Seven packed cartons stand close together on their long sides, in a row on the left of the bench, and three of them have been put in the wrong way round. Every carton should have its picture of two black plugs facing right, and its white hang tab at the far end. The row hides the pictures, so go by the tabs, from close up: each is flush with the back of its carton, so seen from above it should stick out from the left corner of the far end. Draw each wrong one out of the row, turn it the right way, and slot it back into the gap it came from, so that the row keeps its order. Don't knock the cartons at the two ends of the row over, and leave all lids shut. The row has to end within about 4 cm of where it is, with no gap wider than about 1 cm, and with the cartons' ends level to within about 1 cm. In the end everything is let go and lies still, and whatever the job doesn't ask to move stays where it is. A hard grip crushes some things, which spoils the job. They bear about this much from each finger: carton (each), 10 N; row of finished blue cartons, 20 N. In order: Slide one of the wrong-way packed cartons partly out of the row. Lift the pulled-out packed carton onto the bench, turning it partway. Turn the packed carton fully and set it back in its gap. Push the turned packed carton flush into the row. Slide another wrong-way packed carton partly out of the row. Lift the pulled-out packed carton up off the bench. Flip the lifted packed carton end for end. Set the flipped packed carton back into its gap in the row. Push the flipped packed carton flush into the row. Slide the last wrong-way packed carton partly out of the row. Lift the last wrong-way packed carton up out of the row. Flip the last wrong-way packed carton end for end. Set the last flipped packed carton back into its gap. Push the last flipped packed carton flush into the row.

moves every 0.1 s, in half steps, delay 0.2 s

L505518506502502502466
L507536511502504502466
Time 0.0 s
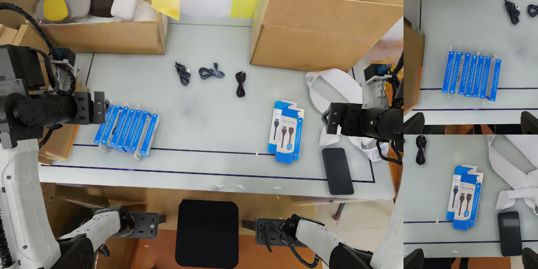C570 R587624309503589546600500493094 L432621317504586551600499494094

L515570513500508502483
L524584516504510504500
L530594515507514505500
L528594519509514505500
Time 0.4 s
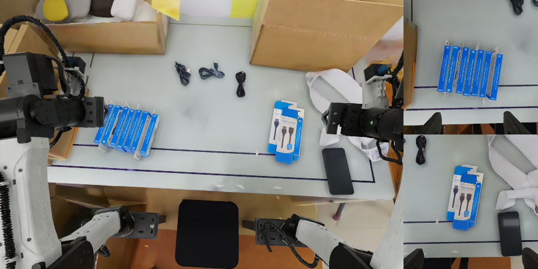C570 R587624309503589546600500493094 L433632317505589546600498493060

L526592524509512505500
L527594528509512505500
L527592526509512505500
L524592522509512505500
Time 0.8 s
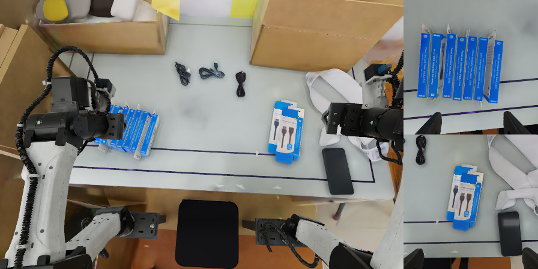C570 R587624309503589546600500493094 L439653316508592539599497485060

L518568518507510505500
L514550515504508504500
L508520517506504503500
L503508514506502503500
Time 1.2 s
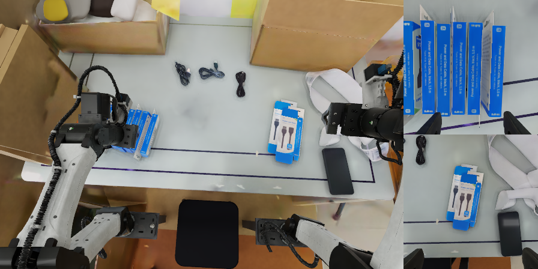C570 R587624309503589546600500493094 L443669316510593536598498479060

L503500512
L501500508
L500500504
hold
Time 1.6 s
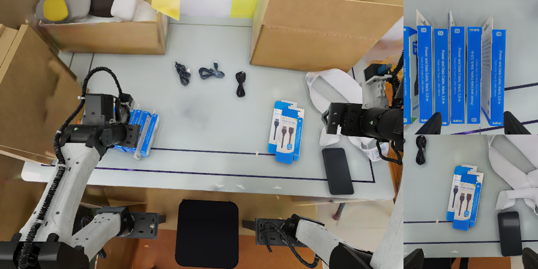C570 R587624309503589546600500493094 L443671317509592538598499478060

hold
hold
hold
hold
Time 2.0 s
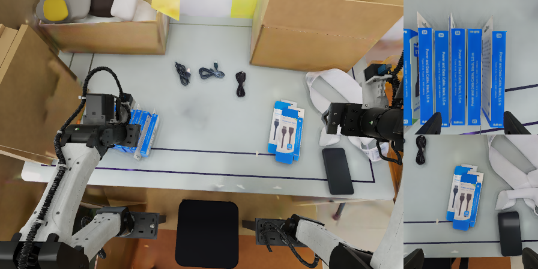C570 R587624309503589546600500493094 L443671318509592539598500478060

hold
L507508513484500502460
L513516529472498505460
L525518568457498510460
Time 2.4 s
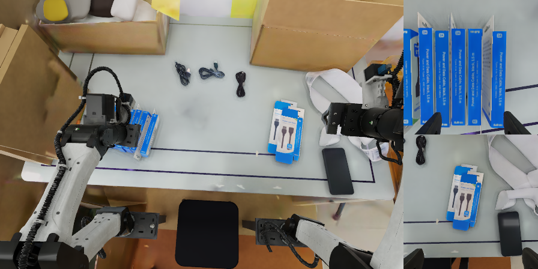C570 R587624309503589546600500493094 L443671318508592538598500478050

L533512593449498513479
L533510607457496510494
L528514598463496508500
L518514579471494507500
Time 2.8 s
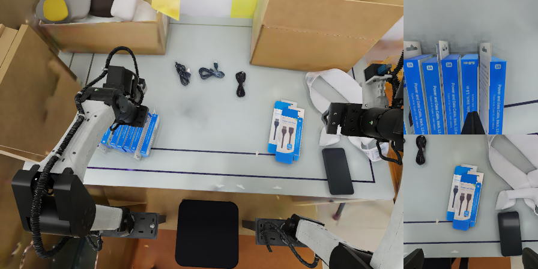C570 R587624309503589546600500493094 L449676334505598521597500475000

L518516577477496506500
L510530537482496504500
L500542502486498503500
L491550467488498503500
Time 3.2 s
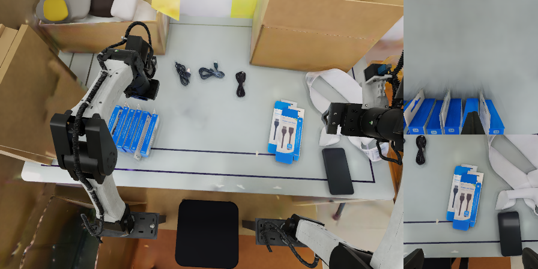C570 R587624309503589546600500493094 L454679354503599513597500476000

L490558463490498501500
L488540455494498501500
L486508457
L484482455
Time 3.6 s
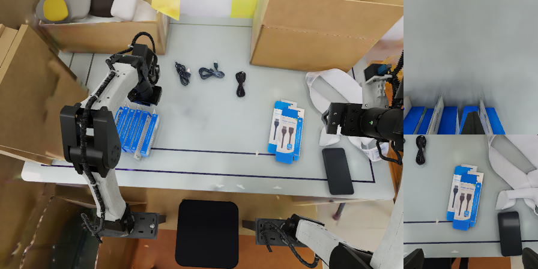C570 R587624309503589546600500493094 L453690349501600505597500476000

L482464458508498499500
L482464458508498499500
L479474454
L480480460
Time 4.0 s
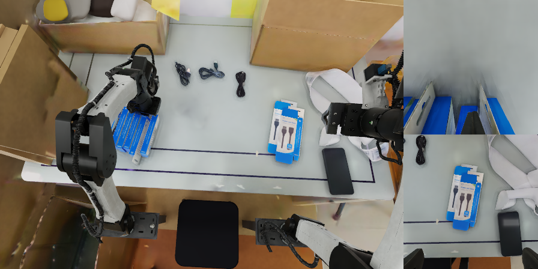C570 R587624309503589546600500493094 L452692341501600505597500476000

L481482468500498500500
L482482484
L483482490
L485482491
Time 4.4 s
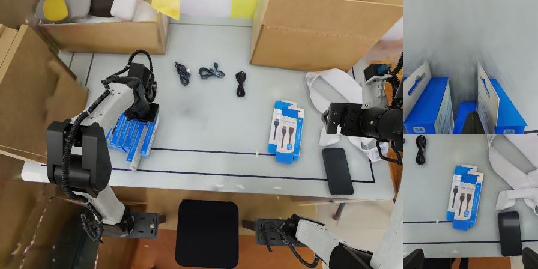C570 R587624309503589546600500493094 L451691336501600505597500476000

L485482491
L487462491498498500500
L487442489494498501500
L489420491500500498500
L491404493504500498500
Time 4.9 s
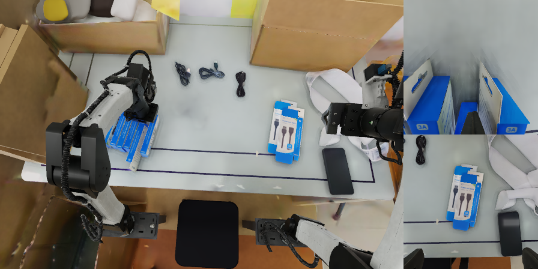C570 R587624309503589546600500493094 L451690336501600506597500477000

L481424454513502493500
L474448420521502488500
L466478383521502486500
L471492384524504482500
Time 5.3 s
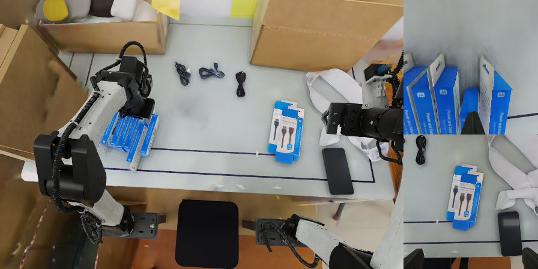C570 R587624309503589546600500493094 L449680333502599511597500477000

L476498400528504481540
L479500406530506481540
L487498433525504484526
L494496456519504488500
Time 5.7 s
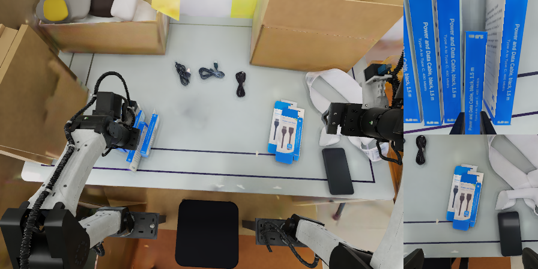C570 R587624309503589546600500493094 L442680310507598521598497479027

L503494488511506491500
L506496497507506491500
L508494503505506493500
L508496503503504494500
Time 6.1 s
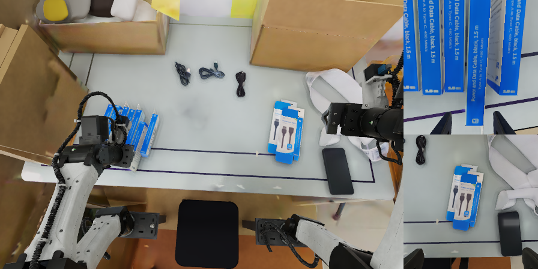C570 R587624309503589546600500493094 L439681302510595529598496480040

L508494503503504494500
L507494505503504494500
L504494504504504496500
L504496504
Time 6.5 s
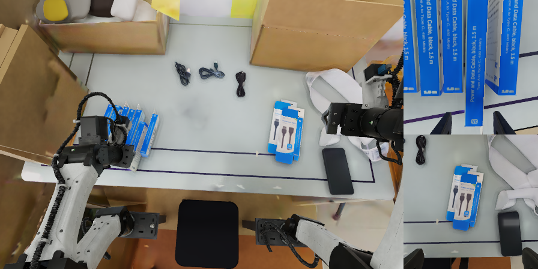C570 R587624309503589546600500493094 L440681302512595529597494478040

L502496502
hold
hold
hold
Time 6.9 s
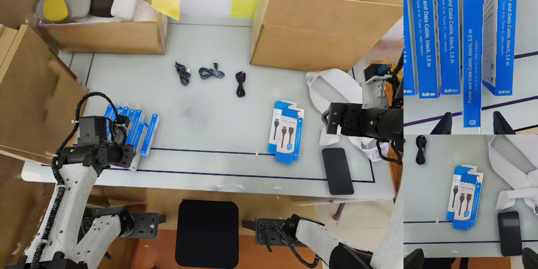C570 R587624309503589546600500493094 L440680303514594530597493477040

hold
L498506498
L496512496502502500500
L498532496504502500500
L500550498
L504560500
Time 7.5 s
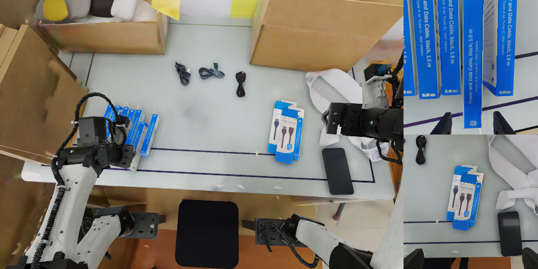C570 R587624309503589546600500493094 L440681302514594531597493477040

L504560504
L504550504500500500500
L504540502
L502522504
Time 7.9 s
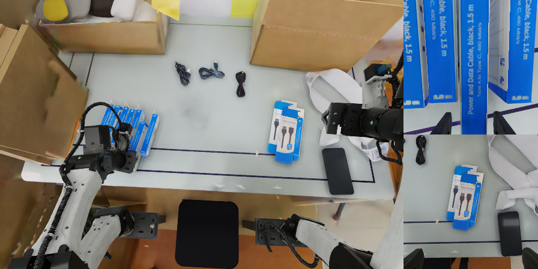C570 R587624309503589546600500493094 L440690300514594531597493476040

L502514504
L504510502
L504508500
L504510496494500501500
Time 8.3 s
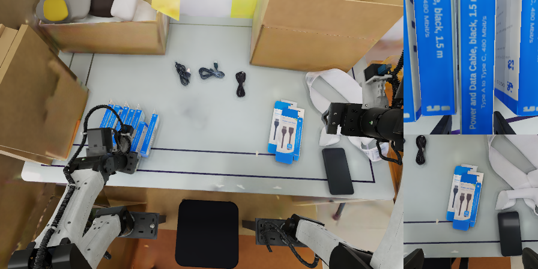C570 R587624309503589546600500493094 L440693301514593532597494476040

L503510494494500501500
L504508496
L502504498
L500504498
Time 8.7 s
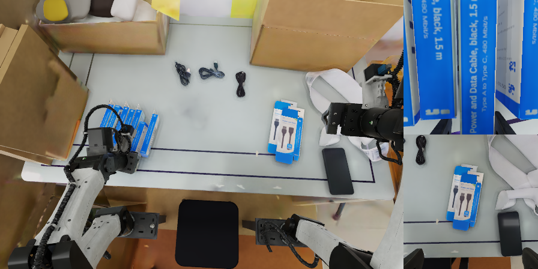C570 R587624309503589546600500493094 L440693301514594532597493476040

hold
hold
hold
L498502498498500500478
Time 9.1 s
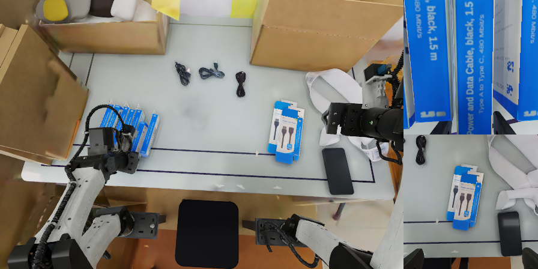C570 R587624309503589546600500493094 L441694301515594531597493476040

L498502498498500500478
L498500498498500500489
hold
hold
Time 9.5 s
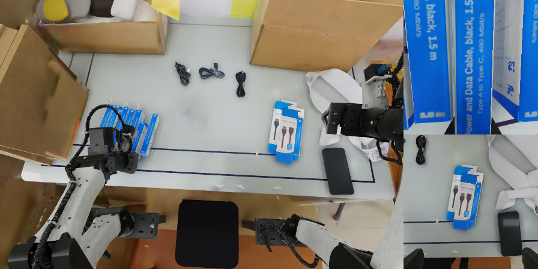C570 R587624309503589546600500493094 L441694301515594530597493476021

hold
L500494496
L501486492496498500500
L501472490
L501454490496496500500
L501432494
L502418498
L502412500
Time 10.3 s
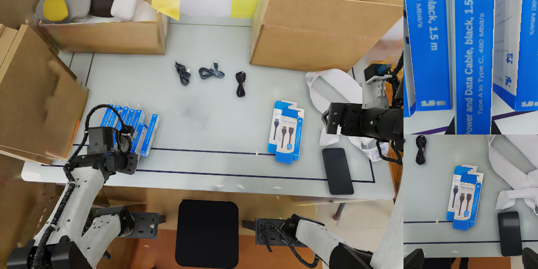C570 R587624309503589546600500493094 L440692299514595528597493477021

L502416496
L502432496500500498500
L502446496502500500500
L501464494
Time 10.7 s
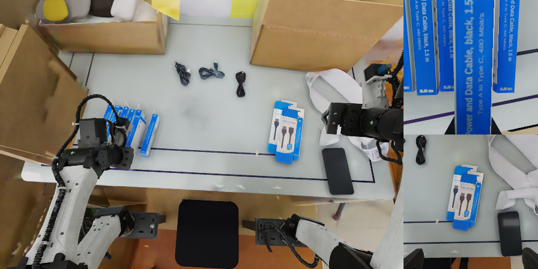C570 R587624309503589546600500493094 L440680301513595530597493477021

L502472496
L502476498
L502476500
L500476504
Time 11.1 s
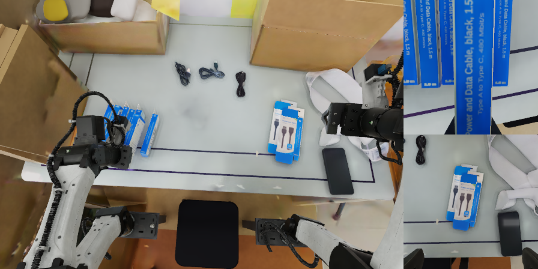C570 R587624309503589546600500493094 L440677301514595528597493478021

L500480504
L500490502
hold
hold
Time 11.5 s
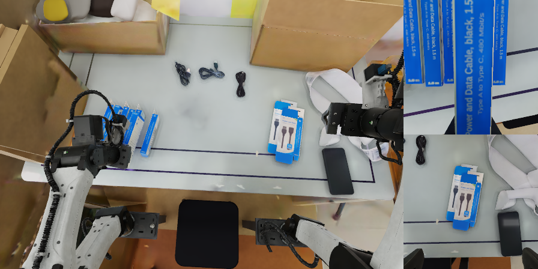C570 R587624309503589546600500493094 L440675301513594531597494477021

hold
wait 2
L513498507502522500500
L527498511502542500500
L546500522502574500500
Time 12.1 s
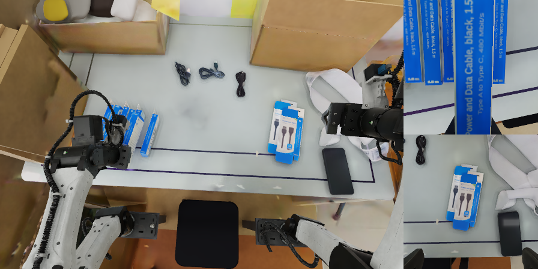C570 R587624309503589546600500493094 L440675301513594530597494477021

L565504526500598498500
L573506527498610496500
L575506523498616496500
L574506521500618496500
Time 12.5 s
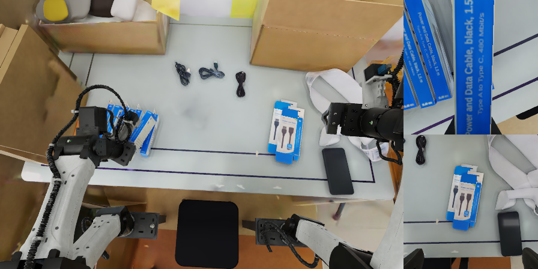C570 R587624309503589546600500493094 L445674305521594525585495448021

L572508515497618494500
L571508511495618494500
L569508507493618495500
L569510503491618495500
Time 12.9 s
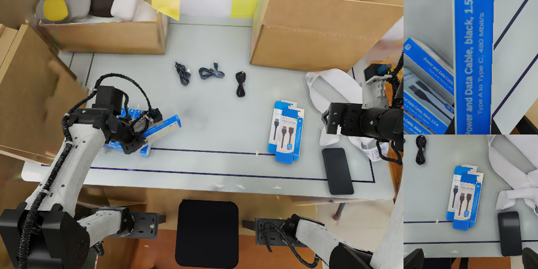C570 R587624309503589546600500493094 L455673312530595511545497411021

L566510500487616495500
L562516498487610495500
L556520497485602495500
L548538493486588497500
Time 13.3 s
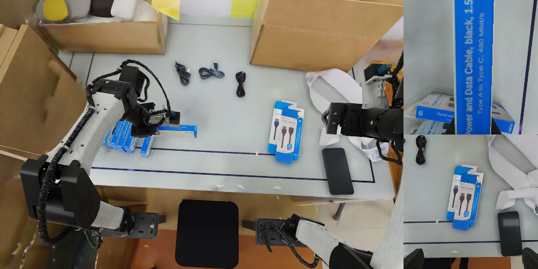C570 R587624309503589546600500493094 L466673319530595496491498400021

L542554494488578499500
L525584484486554501500
L510608479486534501500
L498602478486518501500
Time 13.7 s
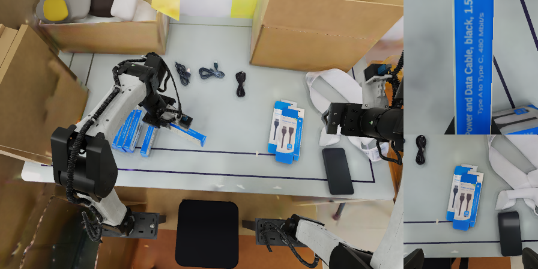C570 R587624309503589546600500493094 L475677324527595484451499413021

L493594475486510503500
L496570476488508503500
L495554474488506501500
L495542474488506501500
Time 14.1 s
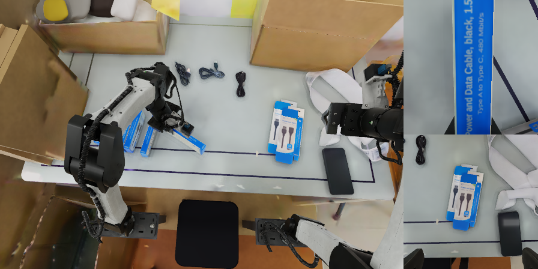C570 R587624309503589546600500493094 L476688323524595480444497417021

L495538472486506501500
L495536470484506502500
L495536468484506502500
L495536468484506502500
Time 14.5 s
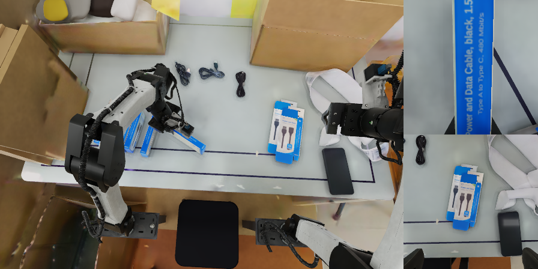C570 R587624309503589546600500493094 L476689324525595481444498417021

L495534468484504504500
L495528472486504501500
L498516482492502501500
L501504490
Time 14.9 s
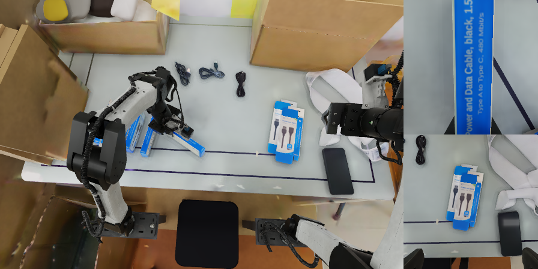C570 R587624309503589546600500493094 L475692322523595477443494418022

L502500496
L502498498
L502498498
L502498498
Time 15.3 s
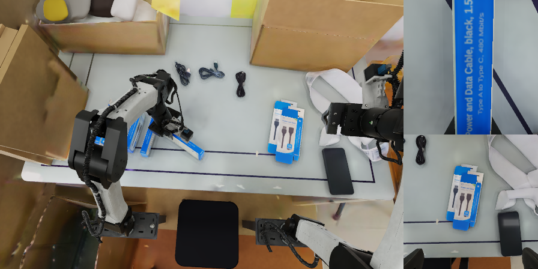C570 R587624309503589546600500493094 L475694321523594475442492419022

L502498498
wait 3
L502498498500500500520
L500498498498500500520
L500498498498500500511
hold
hold
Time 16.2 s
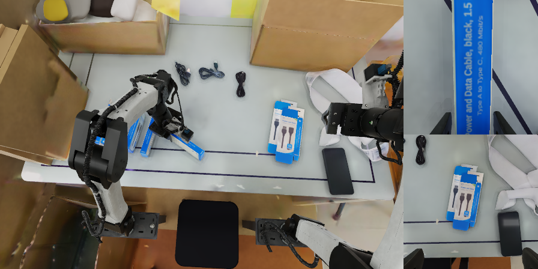C570 R587624309503589546600500493094 L475694320523594475442493419041

hold
L498480496
L497460492494498503500
L504430500496484504500
L511404513502472504500
L521416512509438505500
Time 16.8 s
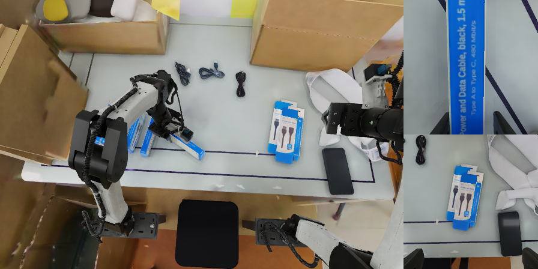C570 R587624309503589546600500493094 L475692319523593472442490419041

L527434505511410507500
L530454495511384511500
L534474499511370511500
L533484509515362513500
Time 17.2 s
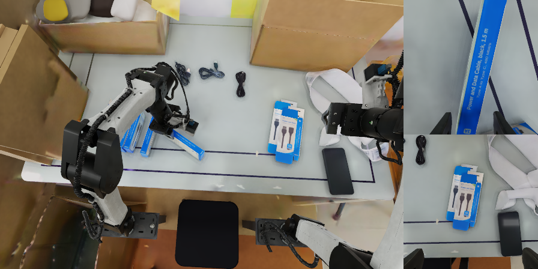C570 R587624309503589546600500493094 L478683319525595480466489407041

L530484517519356514500
L526482524521352514500
L525480526525350514500
L523480526527348511500
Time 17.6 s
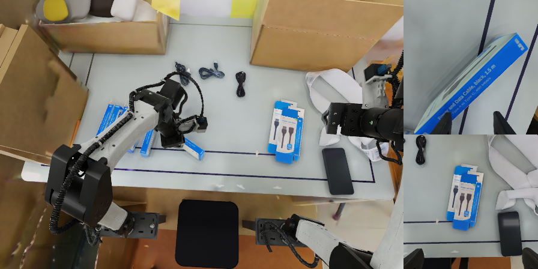C570 R587624309503589546600500493094 L483682312522597493525488404041

L520480524529346511500
L520480524531346509500
L518478522535346509500
L518478520535346509500
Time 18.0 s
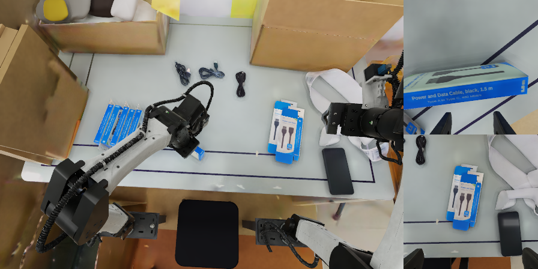C570 R587624309503589546600500493094 L488682307508599507578498438041

L520480520535348511500
L517484514533348511500
L513486507531348513500
L510486503531354513500
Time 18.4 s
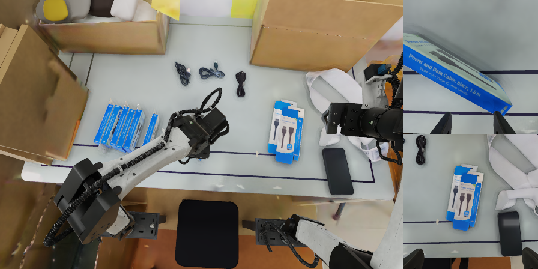C570 R587624309503589546600500493094 L493682305492598516600508500041

L510484503532358515500
L507486507529392513500
L501488510525422512500
L491486513521454510500
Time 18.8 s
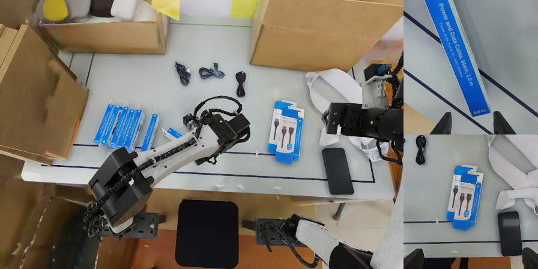C570 R587624309503589546600500493094 L499682303476596512578511561041

L489486515517472508500
L490486519515484507500
L492488519515490507500
L492490521513494507500
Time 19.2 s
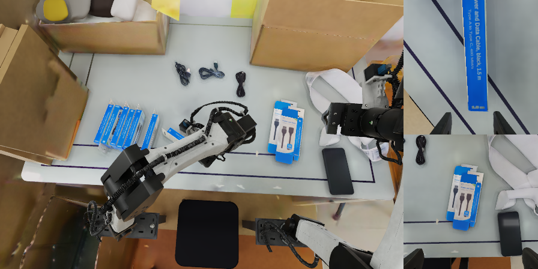C570 R587624309503589546600500493094 L500682302471595510562511578041

L492490521513496507500
L494492519511498507500
L493494513509498505500
L495498509506500503500
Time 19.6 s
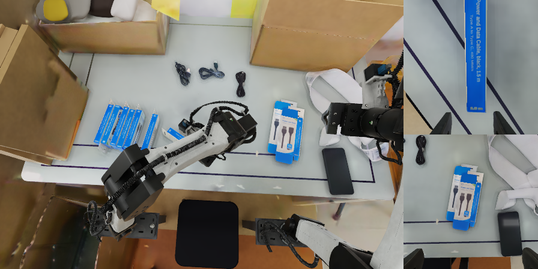C570 R587624309503589546600500493094 L499681303470595511559509580041

L496498504
hold
hold
hold
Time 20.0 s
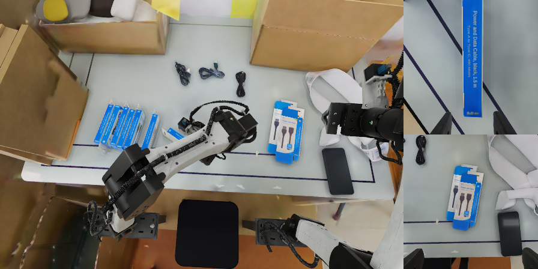C570 R587624309503589546600500493094 L499680305468594515559508581041

hold
L500510502
L501520506500500496500
L501540506
L501560506
L503572506
L505576506501500494500
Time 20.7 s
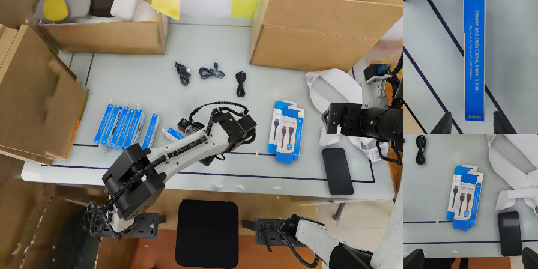C570 R587624309503589546600500493094 L498682305467593514558508581041

L507564505
L507548507501500494500
L509530509501500494500
L509522507
